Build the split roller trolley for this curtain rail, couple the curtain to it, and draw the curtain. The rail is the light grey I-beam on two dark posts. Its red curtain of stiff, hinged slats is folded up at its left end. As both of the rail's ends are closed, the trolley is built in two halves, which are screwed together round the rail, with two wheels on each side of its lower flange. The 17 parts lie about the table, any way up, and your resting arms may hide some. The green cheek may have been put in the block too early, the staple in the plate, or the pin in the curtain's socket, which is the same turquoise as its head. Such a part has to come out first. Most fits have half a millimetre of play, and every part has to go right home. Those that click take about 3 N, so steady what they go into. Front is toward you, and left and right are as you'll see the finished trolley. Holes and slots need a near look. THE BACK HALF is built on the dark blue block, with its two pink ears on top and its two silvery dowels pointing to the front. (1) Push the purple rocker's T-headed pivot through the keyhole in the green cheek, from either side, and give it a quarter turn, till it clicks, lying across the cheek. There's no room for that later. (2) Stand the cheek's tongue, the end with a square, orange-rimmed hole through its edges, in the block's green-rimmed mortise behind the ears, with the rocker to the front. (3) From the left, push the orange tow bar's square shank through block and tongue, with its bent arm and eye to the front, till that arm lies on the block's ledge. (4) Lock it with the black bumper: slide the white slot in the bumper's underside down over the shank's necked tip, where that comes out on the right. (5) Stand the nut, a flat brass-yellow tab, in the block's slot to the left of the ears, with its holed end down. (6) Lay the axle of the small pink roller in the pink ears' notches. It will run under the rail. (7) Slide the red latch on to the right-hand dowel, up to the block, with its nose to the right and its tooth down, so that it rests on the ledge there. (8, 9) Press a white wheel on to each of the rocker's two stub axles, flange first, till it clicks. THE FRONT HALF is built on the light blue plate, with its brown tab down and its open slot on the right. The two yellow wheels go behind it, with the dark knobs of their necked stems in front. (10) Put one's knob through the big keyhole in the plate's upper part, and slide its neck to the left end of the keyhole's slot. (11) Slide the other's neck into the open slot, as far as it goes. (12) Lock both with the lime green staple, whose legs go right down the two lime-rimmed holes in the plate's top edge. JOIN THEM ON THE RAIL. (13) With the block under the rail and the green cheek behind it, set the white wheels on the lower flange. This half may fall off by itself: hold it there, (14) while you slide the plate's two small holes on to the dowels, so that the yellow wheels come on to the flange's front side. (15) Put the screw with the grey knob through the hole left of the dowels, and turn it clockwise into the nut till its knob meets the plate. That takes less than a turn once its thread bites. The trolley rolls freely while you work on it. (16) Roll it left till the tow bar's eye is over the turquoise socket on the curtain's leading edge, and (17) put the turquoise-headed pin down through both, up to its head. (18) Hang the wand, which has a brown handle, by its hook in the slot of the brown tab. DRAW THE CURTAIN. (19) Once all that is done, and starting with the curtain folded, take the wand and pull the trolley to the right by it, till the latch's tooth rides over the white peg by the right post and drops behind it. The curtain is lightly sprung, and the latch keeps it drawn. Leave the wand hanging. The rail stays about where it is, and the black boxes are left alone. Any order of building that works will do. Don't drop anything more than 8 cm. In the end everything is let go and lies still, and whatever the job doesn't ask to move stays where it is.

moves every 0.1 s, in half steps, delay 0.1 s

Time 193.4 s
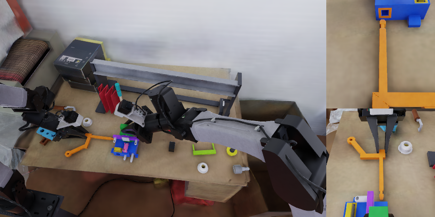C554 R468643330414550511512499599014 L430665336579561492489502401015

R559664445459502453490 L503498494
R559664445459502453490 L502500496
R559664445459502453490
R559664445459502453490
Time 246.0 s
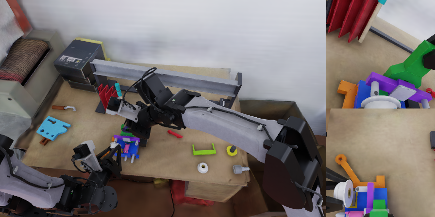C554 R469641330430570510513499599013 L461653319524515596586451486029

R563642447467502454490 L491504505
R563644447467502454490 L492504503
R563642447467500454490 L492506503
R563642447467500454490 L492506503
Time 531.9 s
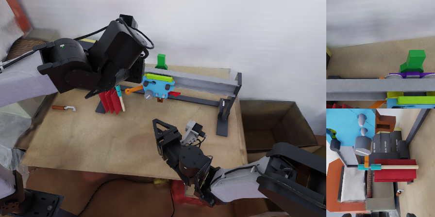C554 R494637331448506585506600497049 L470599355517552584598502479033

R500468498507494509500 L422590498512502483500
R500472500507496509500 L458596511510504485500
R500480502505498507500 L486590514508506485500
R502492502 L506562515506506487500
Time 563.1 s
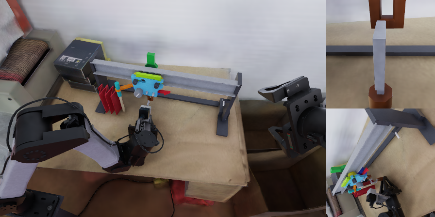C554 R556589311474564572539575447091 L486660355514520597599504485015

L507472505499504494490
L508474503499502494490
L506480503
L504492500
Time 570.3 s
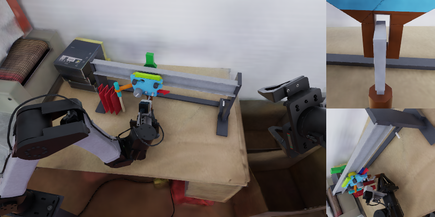C554 R556589311474564572539575447091 L488657360516518597599498484015

L501516508
L501516508497502506490
L501516506497502506490
L501516504497502506490
L500514502495502505490
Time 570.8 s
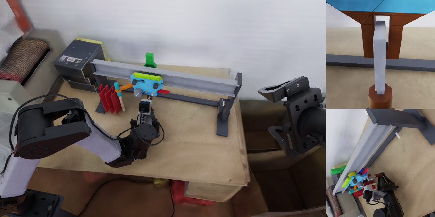C554 R556589311474564572539575447091 L488658361516517597599498485015

L500514500495502505490
L500512500498502504490
L500512500
L500506500497502506490
L500500498497502506490
L500496498497502506490
L502492498
L502490498498502504490
L502488498
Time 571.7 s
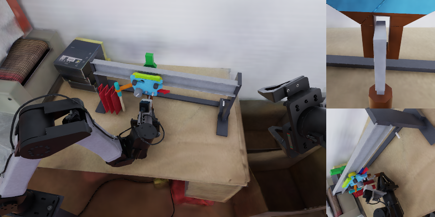C554 R556589311474564572539575447091 L488658361515517597599498485015

L502488496
L502490496
L502488496
L502488496
L502490496
L502490496
L502488496
L502488496
L502490496
L502488496
L502488496
L500488496
L502488496
L502490496
L500490496
L502486496
L502484496
L502480496
L500478496
L502474496
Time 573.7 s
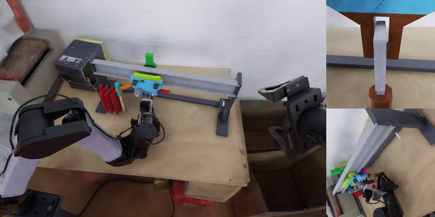C554 R556589311474564572539575447091 L488658361515518597599499485015

L502472496
L502472498
L504472499
L504472499
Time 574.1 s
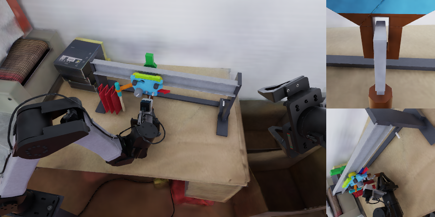C554 R556589311474564572539575447091 L488658361515519597599501485015

L504472499
L504472499
L504472499
L506476499501502494490
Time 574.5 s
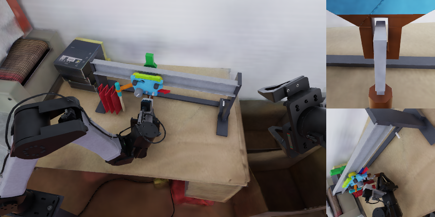C554 R556589311474564572539575447091 L488657361515521597599504484015

L504478499503502492490
L504472500505500489490
L506468501506498487490
L506468503508498485490
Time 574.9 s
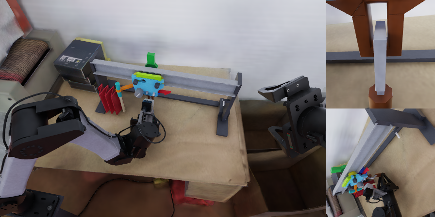C554 R556589311474564572539575447091 L488658360516523596598505482015

L506474503506498487490
L504482502505498491490
L502488500503498494490
L500490500
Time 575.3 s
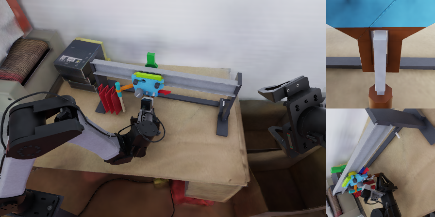C554 R556589311474564572539575447091 L488656360517521596598502482015

L500490500
L500490502
L500492502
L500492502
L500492502
L500492502
L500494502
L500494502
L500494502
L500494502
L500494502
L500494500
L500494500
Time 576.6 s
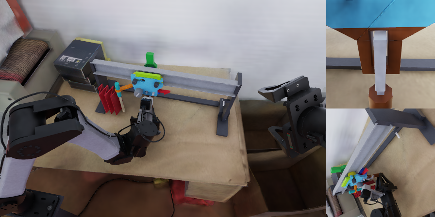C554 R556589311474564572539575447091 L488656361517521596599501483015

L502496500
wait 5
L502500502
L502504502
L501508504
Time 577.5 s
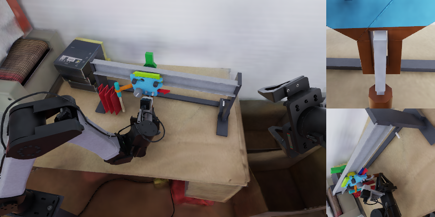C554 R556589311474564572539575447091 L488655361516520597599501483015

L501514504
L501516504
L501518504
L501522504
L502524502
L502528502
L502530502
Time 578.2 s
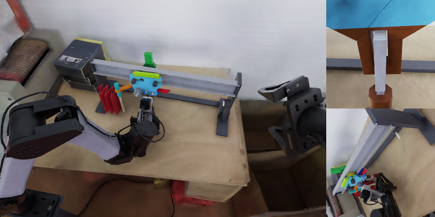C554 R556589311474564572539575447091 L488655361517520597599500483015

L500530502
L500530502
L500530502
L500530502
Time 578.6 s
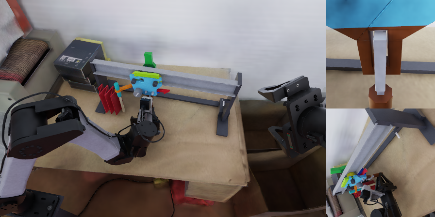C554 R556589311474564572539575447091 L489655361517519597599499483015

L500530502
L498530502
L498528500497500508490
L498526500497502510490
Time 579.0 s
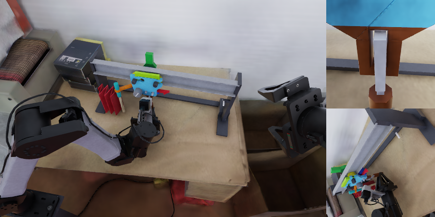C554 R556589311474564572539575447091 L489656361517517597599496484015

L496524500497502512490
L496522498495502511490
L498520498495502509490
L498520498495502509490
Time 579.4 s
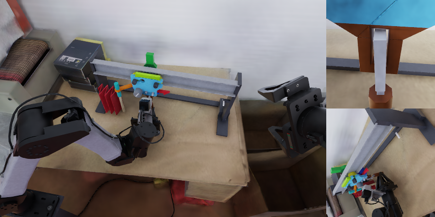C554 R556589311474564572539575447091 L489656361516517597599496484015

L498518498495502509490
L498516498497502508490
L500512498497502506490
L500508498
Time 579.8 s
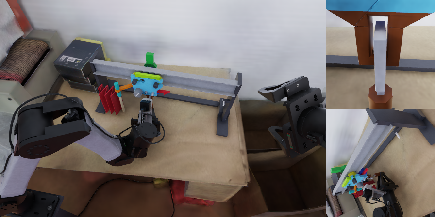C554 R556589311474564572539575447091 L488658361516519597599499484015

L500504498
hold
hold
hold
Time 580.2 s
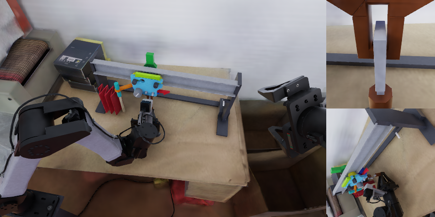C554 R556589311474564572539575447091 L488659361516519597599500484015

L502500498500502500520
L502500498500502500520
L502500498500502500516
hold
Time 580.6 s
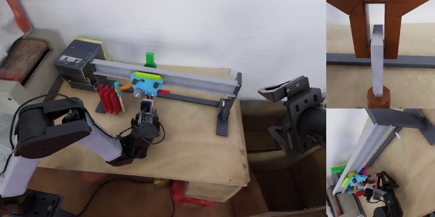C554 R556589311474564572539575447091 L489659361516520597599500483034

hold
hold
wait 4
L498498500500500500473
L498498500500500500473
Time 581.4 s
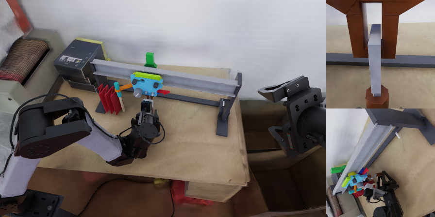C554 R556589311474564572539575447091 L489659361517520597599500483018

L498498500500500500487
L498498500500500500492
L498498500500500500492
L498498500500500500492
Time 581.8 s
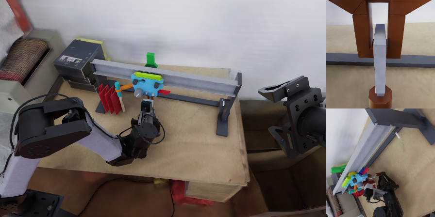C554 R556589311474564572539575447091 L489659361517520597599500483015

hold
hold
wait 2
L510502497500498502490
L521504495498498504490
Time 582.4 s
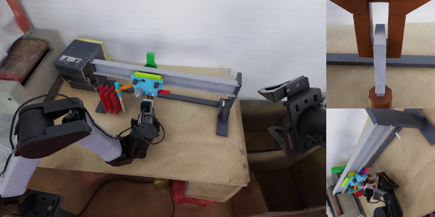C554 R556589311474564572539575447091 L488659361517520597599500483015

L546504490497496506490
L566504486497496506490
L583506480
L586510474
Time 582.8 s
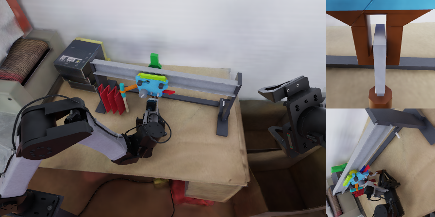C554 R556589311474564572539575447091 L497658360517520596598501482015

L579512478499494506490
L573514481499492506490
L571514481499492506490
L571514479499492506490
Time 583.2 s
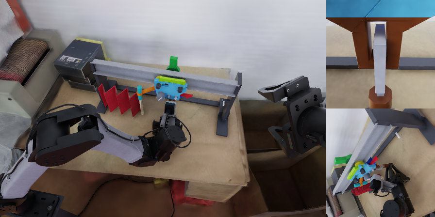C554 R556589311474564572539575447091 L512658357518521596598501481015

L571514477499494506490
L573514477501494506490
L569512478501494506490
L565512480501494504490
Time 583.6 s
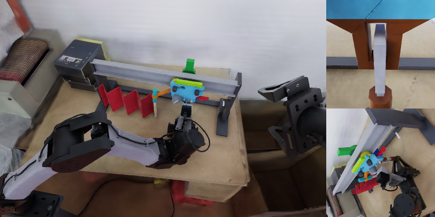C554 R556589311474564572539575447091 L524658354519521596598500481015

L553508482502494502490
L542504487502494500490
L523506491502494500490
L509506495502492500490
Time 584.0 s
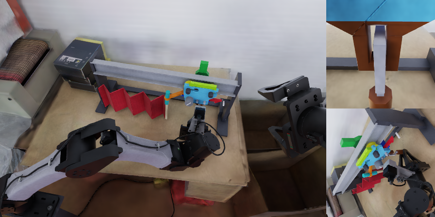C554 R556589311474564572539575447091 L533657353520521596598500480015

L500508496502492500490
L499508496502492500490
L500506496502494500490
L500508496502494500490
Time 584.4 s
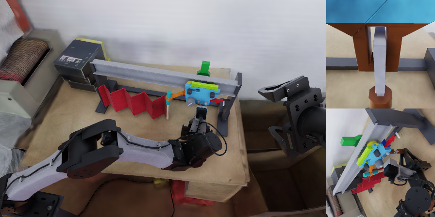C554 R556589311474564572539575447091 L533657353519520596598500481015

L499508496
L499506496
L499506496
L500504498
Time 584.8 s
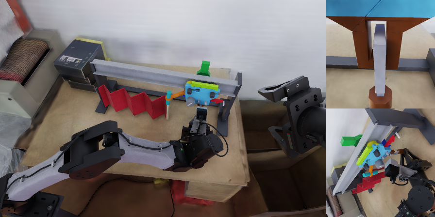C554 R556589311474564572539575447091 L533658352517520597599500483015

hold
hold
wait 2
L506502497500500502490
L511504495
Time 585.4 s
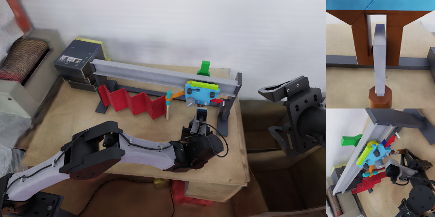C554 R556589311474564572539575447091 L533658352516520597599500483015

L519504492
L525504491500500504490
L527504491
L528504489
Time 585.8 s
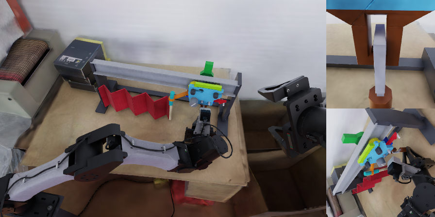C554 R556589311474564572539575447091 L537658351516519597599500484015

L523502491498502502490
L521500493
L513500496
L508500497
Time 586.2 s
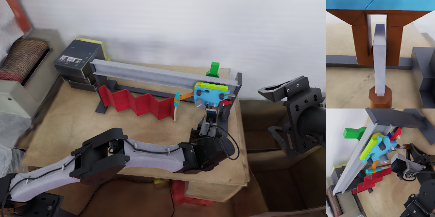C554 R556589311474564572539575447091 L540658350516520597599500483015

hold
hold
hold
hold
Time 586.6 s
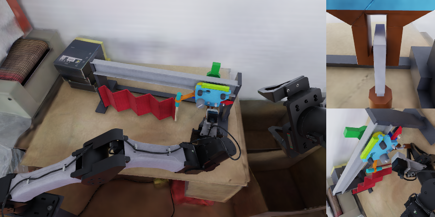C554 R556589311474564572539575447091 L540658350516520597599501483015

L498502500
L496502501500500498490
L494504501
L492504501
L492504501500500500526
L492502501500500500526
L494498501500500498520
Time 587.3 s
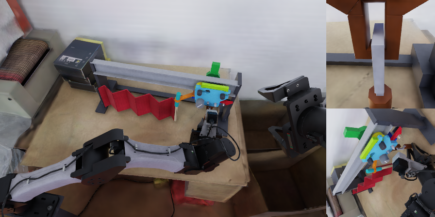C554 R556589311474564572539575447091 L540659350516520597599501483039

L496498501
L496496501
L496496501
L496496501
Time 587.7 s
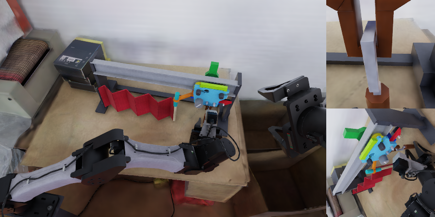C554 R556589311474564572539575447091 L539660350516521597599502483040

L498490502
L499482494
L498478488501498494500
L493472475501498494500
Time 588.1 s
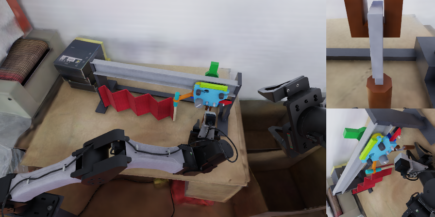C554 R556589311474564572539575447091 L538663350515521596599503483040

L493460463501498494500
L486448450502498496510
L481438443502496498510
L473422442502496498531
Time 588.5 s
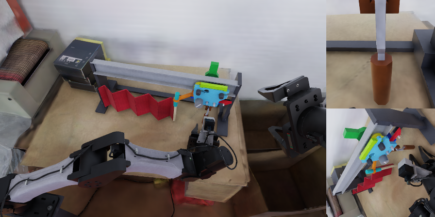C554 R556589311474564572539575447091 L537661342517522596598502482055

L468410446502494498526
L467406456502494498531
L468408464502494498518
L471426476502496500510
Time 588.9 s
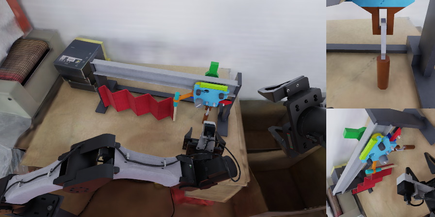C554 R556589311474564572539575447091 L535652334518521596598500482091

L474442485
L479458493
L482468496503496504500
L484472498
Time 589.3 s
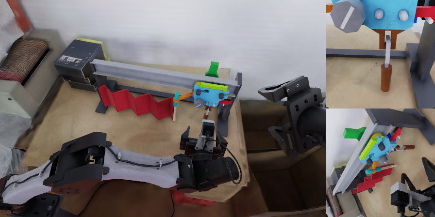C554 R556589311474564572539575447091 L534648333518522596598499482091

L486470498
L488466499
L490464499
L492468497
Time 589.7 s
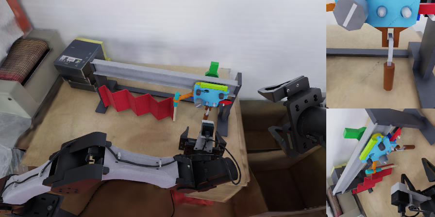C554 R556589311474564572538575447091 L533647333517521596598501483091

L494478497
L496492498
hold
L500504502
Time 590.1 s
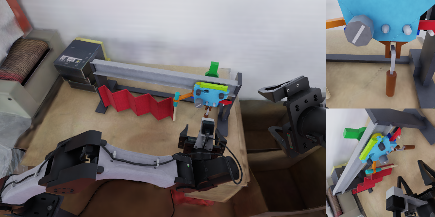C554 R556589311474564572538575447091 L532644332516520597599501484091

hold
hold
hold
hold
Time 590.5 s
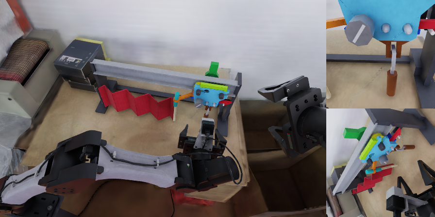C554 R556589311474564572538575447091 L532644332516520597599501484091

hold
hold
hold
hold
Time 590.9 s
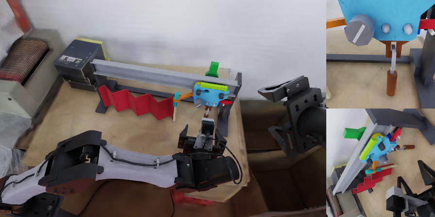C554 R556589311474564572538575447091 L532644332516520597599501484091

hold
hold
hold
hold
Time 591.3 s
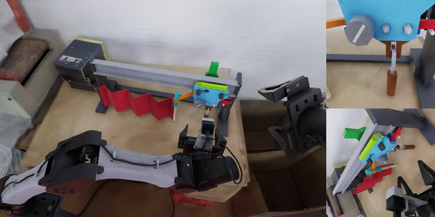C554 R556589311474564572538575447091 L532644332516520597599501484091

done
